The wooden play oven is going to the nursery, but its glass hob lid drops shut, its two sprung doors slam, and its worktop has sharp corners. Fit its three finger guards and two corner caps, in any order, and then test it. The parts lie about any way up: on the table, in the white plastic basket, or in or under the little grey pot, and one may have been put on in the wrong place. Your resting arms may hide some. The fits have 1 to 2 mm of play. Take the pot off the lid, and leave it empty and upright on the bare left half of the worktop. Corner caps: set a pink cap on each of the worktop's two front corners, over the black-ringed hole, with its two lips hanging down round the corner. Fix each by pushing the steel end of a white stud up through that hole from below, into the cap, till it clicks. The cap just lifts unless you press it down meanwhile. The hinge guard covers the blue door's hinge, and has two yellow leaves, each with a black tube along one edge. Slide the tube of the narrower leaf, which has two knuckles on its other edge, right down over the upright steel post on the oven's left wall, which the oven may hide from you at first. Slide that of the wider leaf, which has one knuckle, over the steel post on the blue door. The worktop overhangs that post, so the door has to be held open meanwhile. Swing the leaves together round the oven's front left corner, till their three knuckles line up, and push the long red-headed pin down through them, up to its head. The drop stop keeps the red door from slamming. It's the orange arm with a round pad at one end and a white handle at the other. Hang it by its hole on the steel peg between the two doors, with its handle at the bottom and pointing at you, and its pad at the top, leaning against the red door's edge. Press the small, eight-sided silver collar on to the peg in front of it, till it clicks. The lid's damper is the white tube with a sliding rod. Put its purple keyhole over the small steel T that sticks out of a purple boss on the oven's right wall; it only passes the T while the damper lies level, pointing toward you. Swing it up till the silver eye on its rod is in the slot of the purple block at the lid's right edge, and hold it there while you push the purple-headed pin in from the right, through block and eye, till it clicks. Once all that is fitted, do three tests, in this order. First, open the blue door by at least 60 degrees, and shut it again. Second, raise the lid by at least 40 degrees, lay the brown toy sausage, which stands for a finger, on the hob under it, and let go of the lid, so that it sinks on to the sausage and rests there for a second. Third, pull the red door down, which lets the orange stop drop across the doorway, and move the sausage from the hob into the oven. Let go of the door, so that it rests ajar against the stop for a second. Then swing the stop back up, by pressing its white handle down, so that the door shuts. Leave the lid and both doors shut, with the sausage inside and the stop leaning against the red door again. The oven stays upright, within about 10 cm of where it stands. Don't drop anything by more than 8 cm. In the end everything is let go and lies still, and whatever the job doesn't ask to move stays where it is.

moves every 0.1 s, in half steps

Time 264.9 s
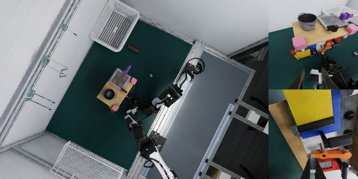C588 R488827250418501557514403522009 L489789222450551570581501558035

R497498494
R497498494
R496498493
R491498497
R487498502
R486498503
R485498507
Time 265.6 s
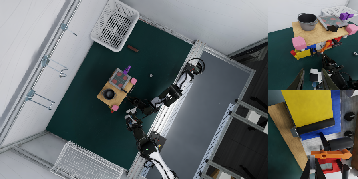C588 R487826250418501557514403522008 L489789222450551570581501558035

R486500509
R489500509
R490500507
R493500504
hold
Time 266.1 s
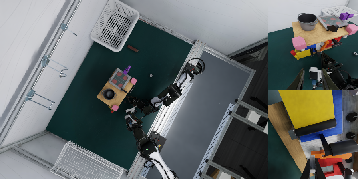C588 R485826251417501556514404523008 L489789222450551570581501558035

hold
R490502504
R486502506
R482502507
R482502510
R483502512
R485502513
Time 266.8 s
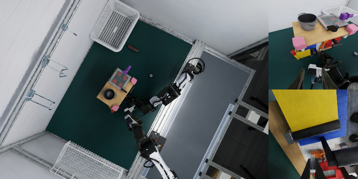C588 R483826253417501556514404523008 L489789222450551570581501558035

R487502510
R492502506
R496502501
hold
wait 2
R499502501501500499514
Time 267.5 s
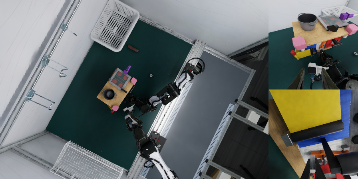C588 R481826254417501556514404522009 L489789222450551570581501558035

R499502501501500499514
R499502501500500500512
hold
R503504497
R503504497
R527504487500502500500
R551502477497504500500
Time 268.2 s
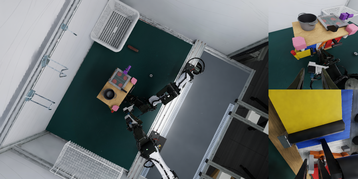C588 R481826254418501557514403522021 L489789222450551570581501558036

R567508465
R578508453499500499500
R560504475496500496522
R541504501494502492521
R533500526491504486511
